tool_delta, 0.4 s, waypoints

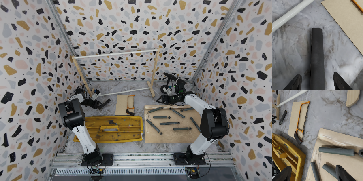R 208 750 507, -68 69 25, 73 64 24, 70. L -307 841 542, 53 76 38, 77 -24 -58, 52. Camera 894, 1 77 64, 100 -1 0

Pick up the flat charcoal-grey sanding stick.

R500500499500500501499 L489498517501498498499
